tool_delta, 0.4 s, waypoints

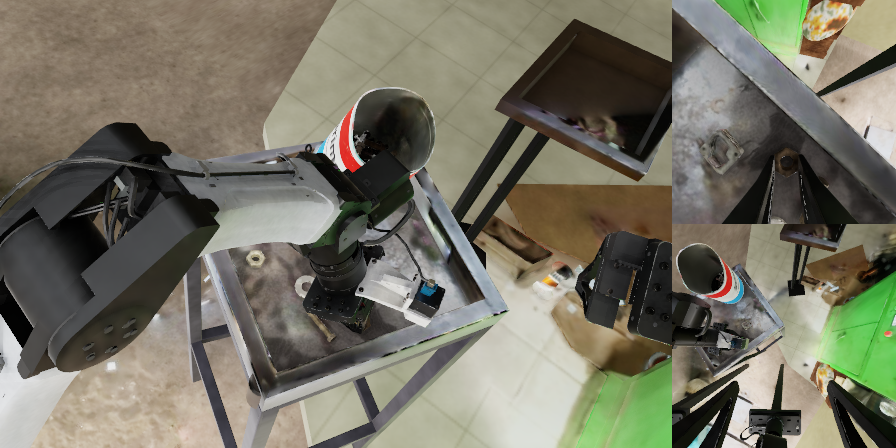R 322 385 204, 10 87 48, 97 2 -23, 95. L 155 676 301, 40 90 -16, -40 2 -92, 26. Camera 694, 15 83 54, 98 -18 0

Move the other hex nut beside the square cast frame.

R500500500 L557446485510496503474
